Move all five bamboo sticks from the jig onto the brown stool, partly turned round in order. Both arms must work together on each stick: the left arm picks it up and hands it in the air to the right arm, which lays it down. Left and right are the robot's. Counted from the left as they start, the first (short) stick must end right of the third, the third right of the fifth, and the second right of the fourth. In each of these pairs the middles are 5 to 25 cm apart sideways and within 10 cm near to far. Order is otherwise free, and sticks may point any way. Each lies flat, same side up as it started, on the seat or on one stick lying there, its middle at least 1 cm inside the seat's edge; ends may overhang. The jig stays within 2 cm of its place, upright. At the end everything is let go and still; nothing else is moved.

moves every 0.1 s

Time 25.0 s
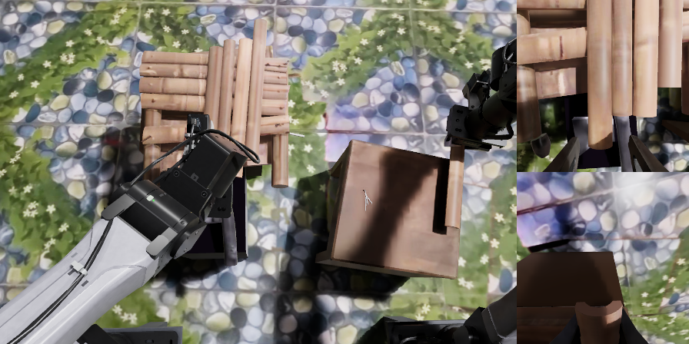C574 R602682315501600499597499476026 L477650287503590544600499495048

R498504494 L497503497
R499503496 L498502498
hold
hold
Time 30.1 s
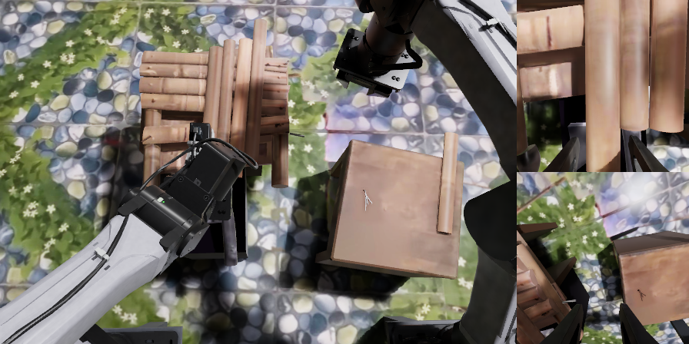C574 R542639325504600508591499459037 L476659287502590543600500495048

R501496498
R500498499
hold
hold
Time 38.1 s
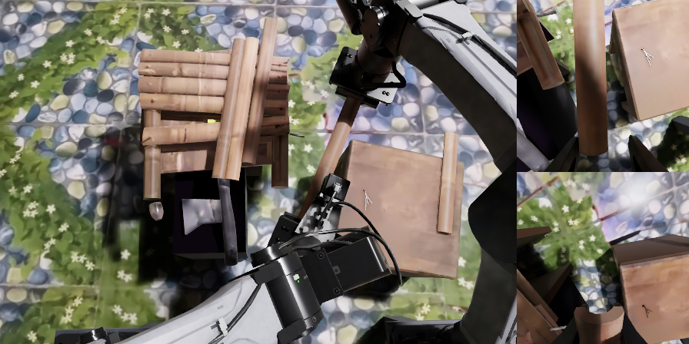C574 R544653326505599508591499458025 L519650266522586545590499457047

R545542495496494500490 L461481506500490501500
R560538491496491501490 L444496524499485502500
R570532488496489502490 L430512535498481504500
R570519491500486504490 L422525538496480506500
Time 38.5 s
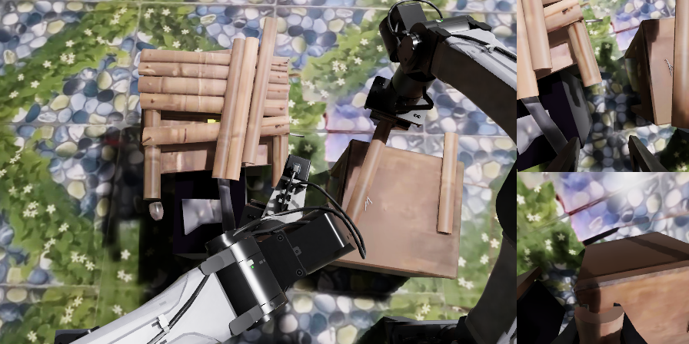C574 R565670321506600497591494460025 L505647274515586548596499471047

R567512493503484504490 L437522530496485504500
R565513491502483504490 L453516524497490501500
R553519491501483503490 L471508516499494499500
R543525493501484503490 L481505510500497499500
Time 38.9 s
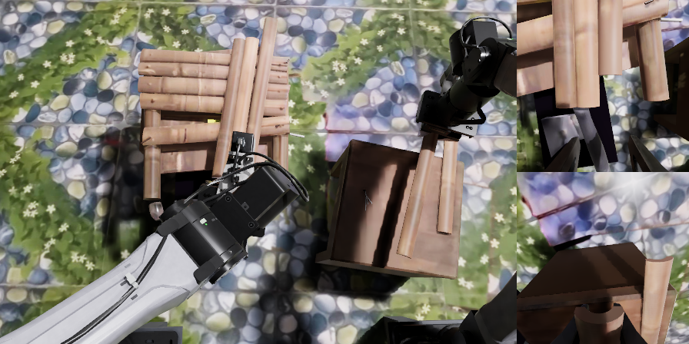C574 R588676317503600497594497466025 L491653282506588547599501485047

R523530495501487502490 L489503504
R507536496500489502490 L492502501
R497537496499491502490 L493501500
R495536494497494502490 L493501499
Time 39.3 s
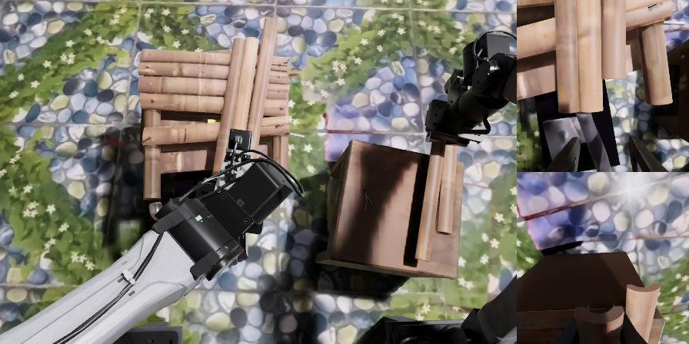C574 R593683317502600499596498473025 L490653283507588547599501484047

R496527494498495502490 L493501499
R496520495498496501490 L494501499
R496515493498496501490 L496501499
R496513491497497501490 L498501499
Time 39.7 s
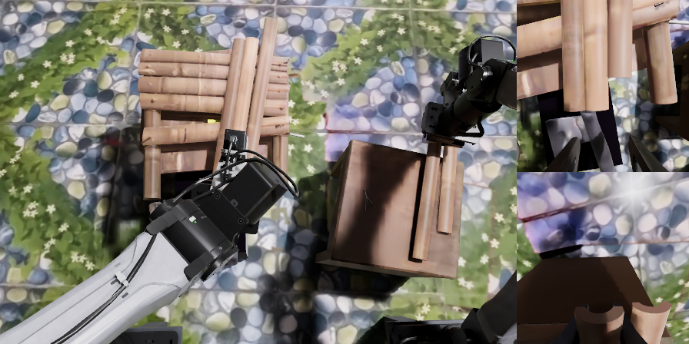C574 R593686319502600501596498474025 L488653283507588547599501485047

R496513490496497502490
R496512489496497502490
R496512489496497502490
R496511490496497501490
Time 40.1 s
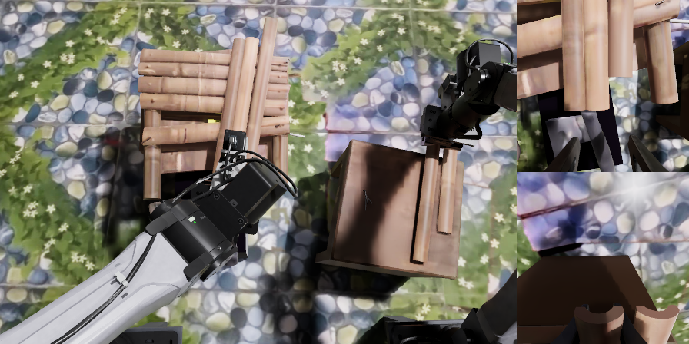C574 R593687318501600500597499475025 L488653283507588547599501485047

R497507493497498501490
R498502498
hold
hold
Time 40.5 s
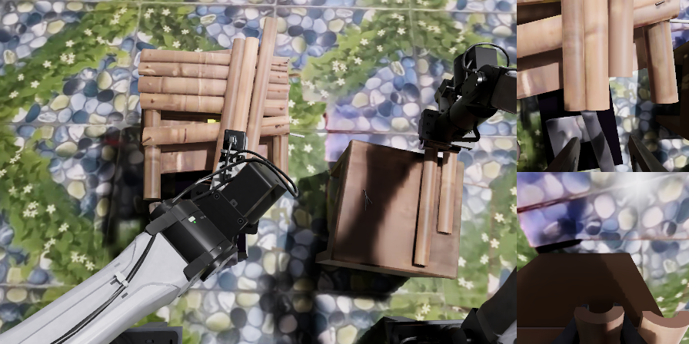C574 R592689316501600498597499476025 L488653283507588547599501485047

hold
R499499499500500500514 L500508500
R499499499500500500511 L500515501
R499490499500500500510 L500519502500499500500
R499482499 L501520503
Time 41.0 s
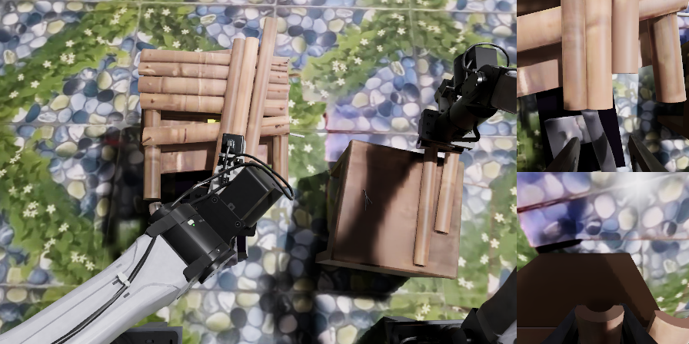C574 R592689316501600498597499476036 L488655282507588547599500485047

R500467499 L503519508
R500453500 L503519510
R488434505503501499500 L504514515
R476421511505503499500 L504510517
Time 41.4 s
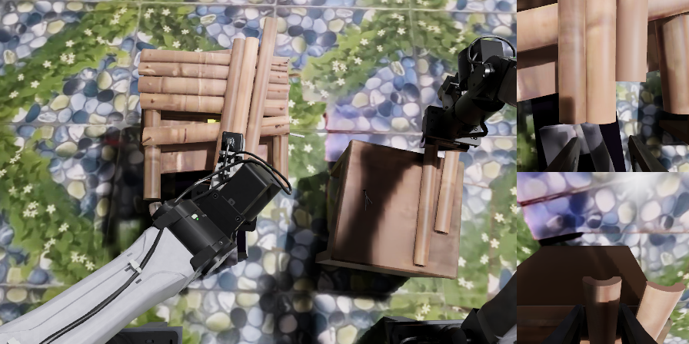C574 R590681316500600496597499477036 L487659285506588547599500487047

R455420511506505498500 L505506519
R441425508505509498500 L508502523
R434433503504512498500 L510498525
R435435502503514498500 L510498524
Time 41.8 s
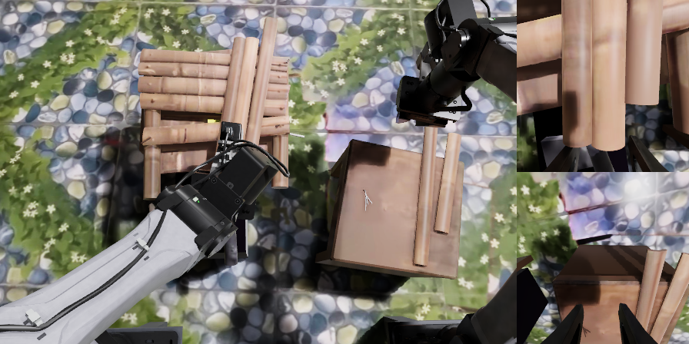C574 R569663321500600502597500477036 L487660290505588546599501487047

R439434503504516497500 L508499519
R442433504505517497500 L507500516
R453444500503516496500 L508500512
R464460496499515495500 L508500510
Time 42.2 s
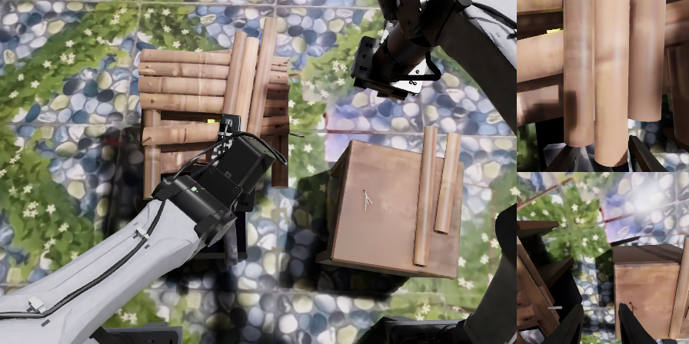C574 R545642327498599512595506470036 L486660292505588546599501487047

R483481492496513494500 L509501508
R496491492495512493500 L508501508
R506495492496509493500 L508501508
R509494496498507494500 L508501508
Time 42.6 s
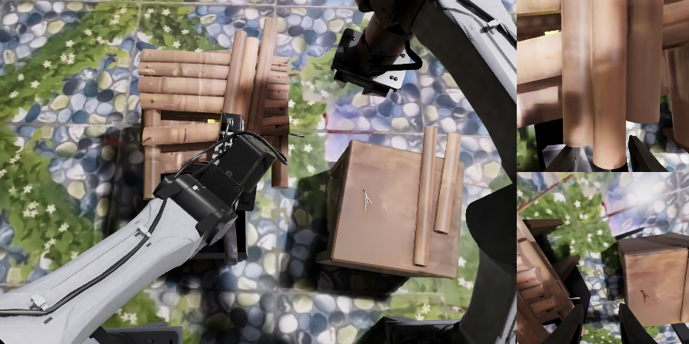C574 R540639325500600509593503463036 L487660293506589546599501486047

R510495497499505495500 L507500507
R509495499500504495500 L505500504
R508496500501504495500 L503499502
R508496501501503496500
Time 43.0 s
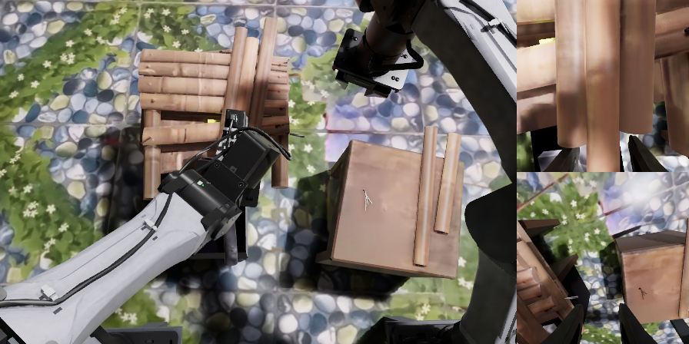C574 R541639325502600508592501461036 L488660294506588547599500486047

R507497501501503496500
R505497500501502497500
R503498500
hold
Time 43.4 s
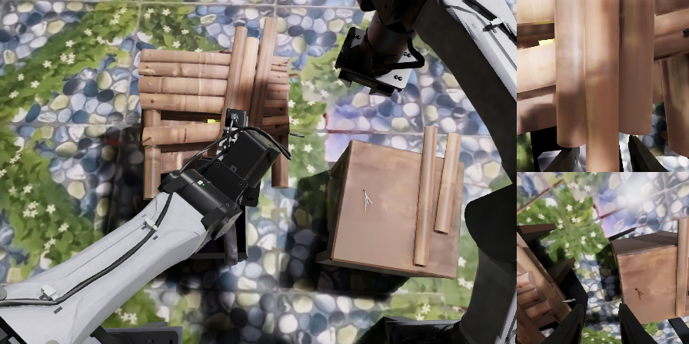C574 R542638325506599508591498459036 L489660294506588547599500486047

hold
hold
hold
R499500500500499501529 L499501500500499500460
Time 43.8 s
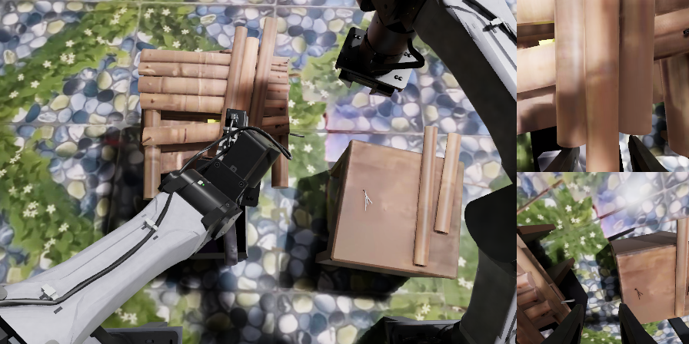C574 R543638325506599508591498459036 L489660294506588547599500486047

R499500500500499501529 L499501500499499500460
R499500500500499501516 L499500500500499500473
L499500499500499500477
L499501499500499500477
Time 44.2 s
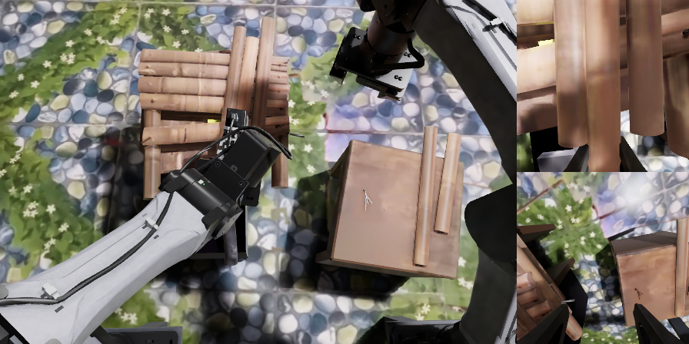C574 R543638325506599508591498459064 L489660295506588547599500486024

L499501499500499500477
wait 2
L498492500
L498484500
L504472495500501500490
L511461491500503500490
L530467477502507499490
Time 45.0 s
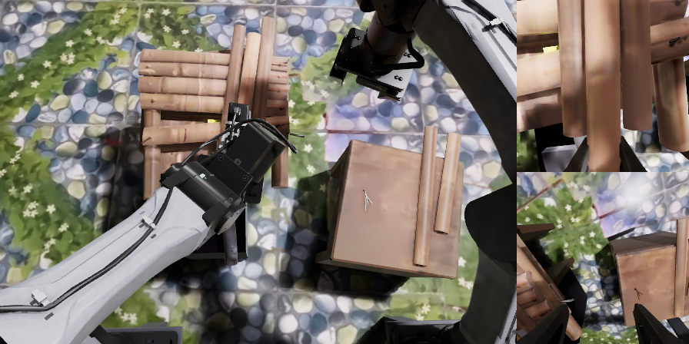C574 R543638325506599508591498459064 L491655294507588546599500485024

L549478462503512499490
L559492451502515500490
L559498452503515501490
R500505502 L549499464504510501490
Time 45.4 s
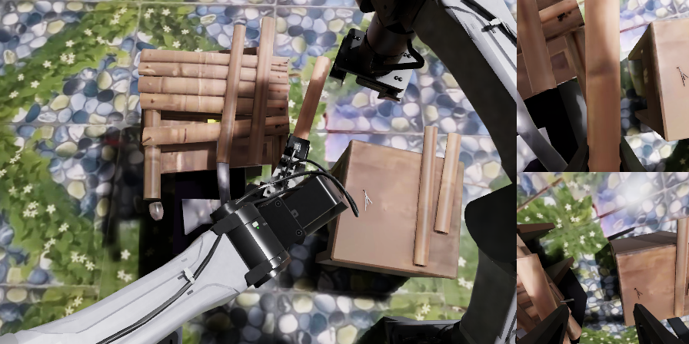C574 R543639324506600508591498459064 L511652278518587545594498465024

R500511502 L540502472504508501490
R500519504 L525501484503504501490
R500521507 L517497492504501500490
R500519510504501502500 L509495500504499500490
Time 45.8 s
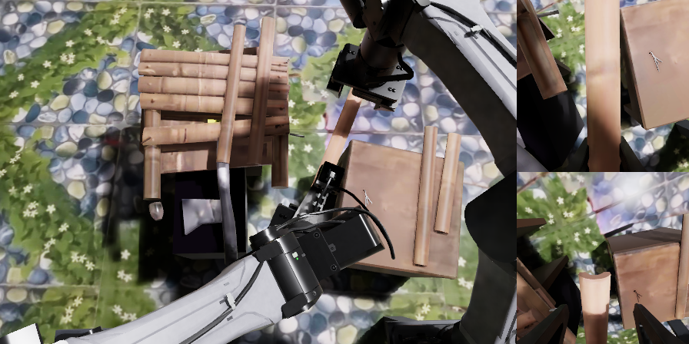C574 R543646323507600504591495460064 L519654271521588544591499459024

R499516511505501502500 L505495502504499500490
R499508511505501502500 L502496503503499501490
R499503511505500502500 L501497503
R499498510505500502500 L501497503
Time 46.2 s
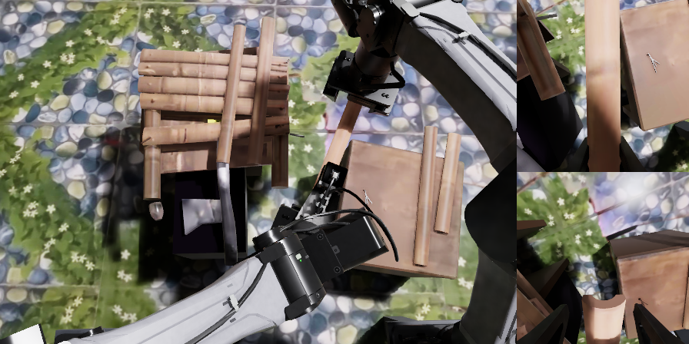C574 R542651324507600505592496460064 L520654271521587544591499459024

R500498507504501501500 L501497502
R501496505 L501497501
R501495505
R501495505
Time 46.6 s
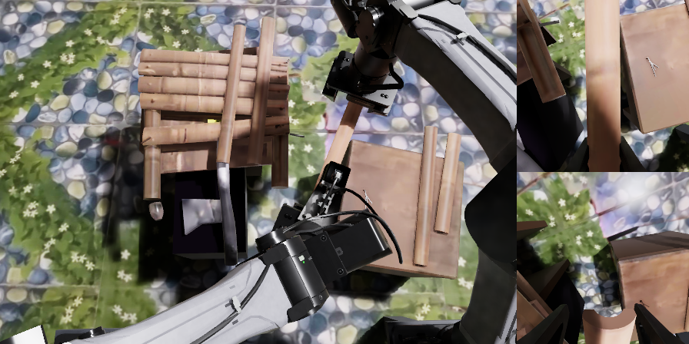C574 R542652324506600506592497460064 L521653272521586547591500459024

R501495504 L498501500
R501495504 L498501500
R501495503 L498501499
R501495502
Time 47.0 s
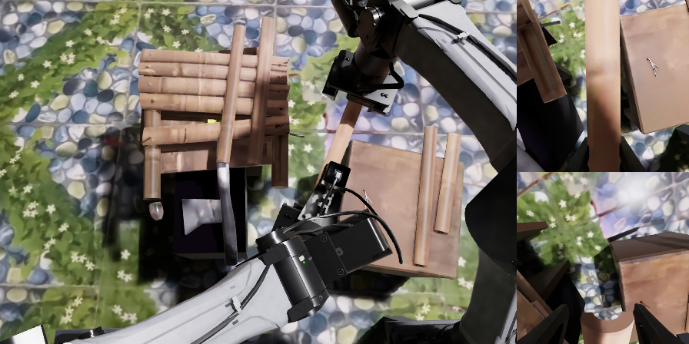C574 R542652325506600506592497460064 L521653272520586547592500460024

R501495501
R500495501
R500495501
R500496500
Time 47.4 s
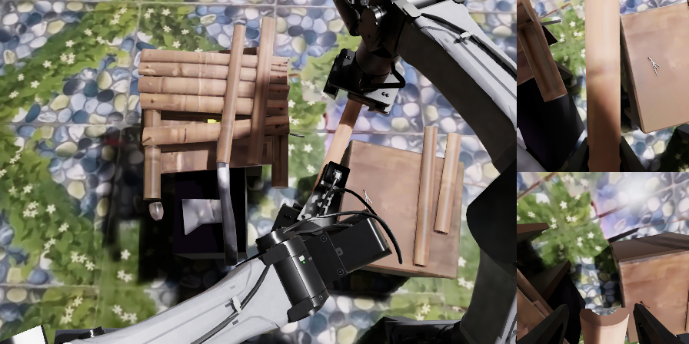C574 R543651325506600507591497460064 L521653272520586547592501460024

R500498500
hold
hold
hold
hold
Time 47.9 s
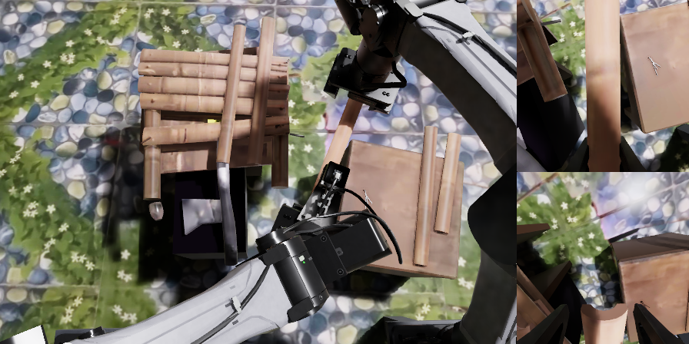C574 R543651325506600508591498459064 L521653272520586547592501460024

R500501500499500500460
R500500500499500500460
R500500500500500500460
R499500501500499500475
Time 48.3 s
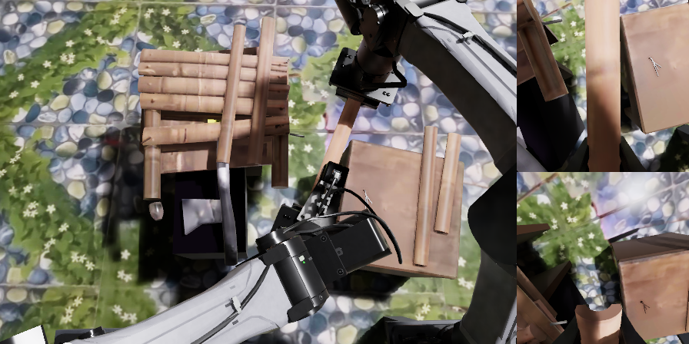C574 R543651325506600508591498459024 L520653272519586547592501460024

R499500502500499500477
R499500501500499500477
R499500502500499500477
hold
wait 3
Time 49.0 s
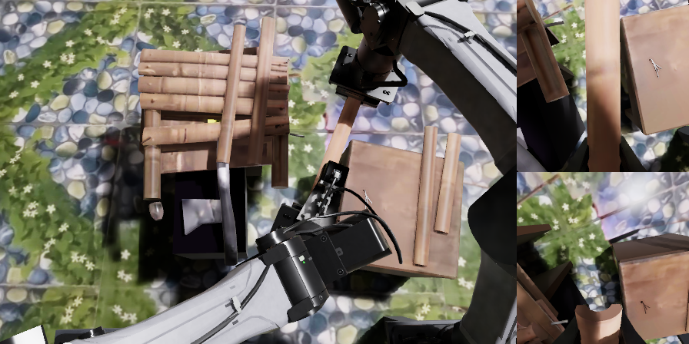C574 R542650326505600508591498459024 L520652272519586548592501461024

R500502500 L501501498
R500503500 L501501498
R500503500 L501501498
R500503500 L501501498
R500503500 L501501498
R500503500
R500503500
R500503500
R500503499 L501501498
R500503499
R500503500
R500503499
R500503499
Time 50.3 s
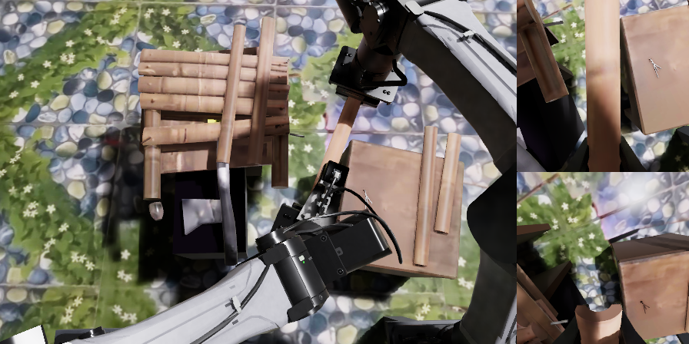C574 R543650326506600508591498460024 L521653272520586547592501461024

hold
R501502499
R501502499
R500502499
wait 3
L500500500500500500524
L500500500500500500524
L499500501500500500521
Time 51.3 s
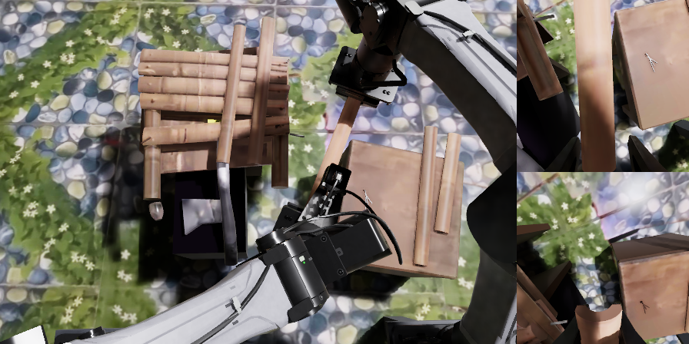C574 R543650326506600508591498460024 L521653271521587544591499458047

L498498505502498500500
L497498506503497500500
L497498506503497500500
R502507500 L496490502503497500500
R503513502 L494483498503497500500
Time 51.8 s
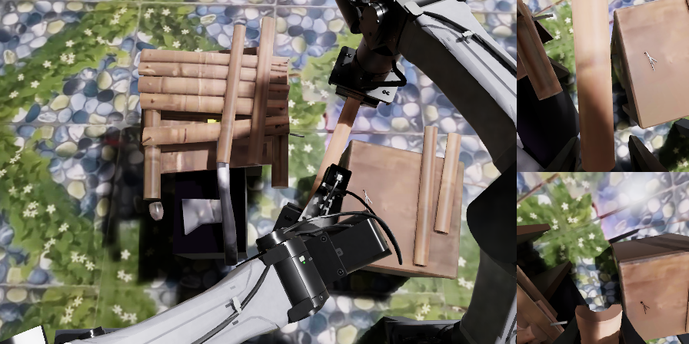C574 R543651326506600508591498460024 L521653270520588544590500457047

R509524503499499500490 L488475496503496500500
R516532505499498501490 L485466495503495498500
R534538501497494502490 L469471516502491497500
R547540498496491503490 L455480536502487497500
